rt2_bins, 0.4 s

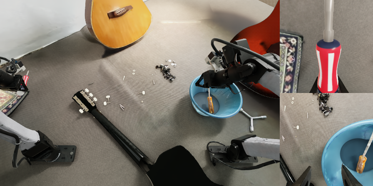R 266 -268 185, 30 37 -88, 17 -93 -33, 50. L 281 585 116, 9 -5 -99, -1 -100 5, 25. Camera -87 -4 734, 49 2 -87, 1 -100 -2

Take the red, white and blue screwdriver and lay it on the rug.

0 124 88 110 92 117 127 115 128 137 84 136 129 128 255
